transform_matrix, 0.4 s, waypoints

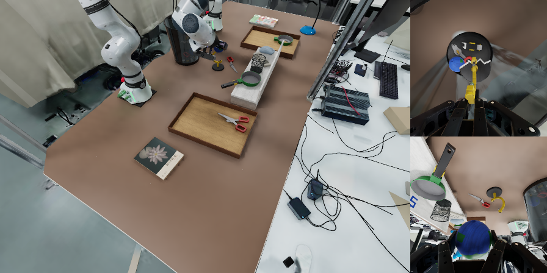R 404 -210 296, 1 76 -64, -100 0 -2, 64. L 37 16 243, -33 0 -94, -64 -73 23, 9. Camera 839 -1129 866, -29 49 -82, 87 49 -1
right matrix: 0.010 -1.000 0.014 0.404 -0.645 0.005 0.764 -0.210 -0.764 -0.017 -0.645 0.296; gripper: 0.064
left matrix: 0.692 -0.641 -0.333 0.037 -0.680 -0.734 0.000 0.016 -0.245 0.227 -0.943 0.243; gripper: 0.009

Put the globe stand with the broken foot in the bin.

right gripper: 0.024
left matrix: 0.691 -0.639 -0.340 0.036 -0.680 -0.733 -0.005 0.014 -0.246 0.235 -0.941 0.240; gripper: 0.000
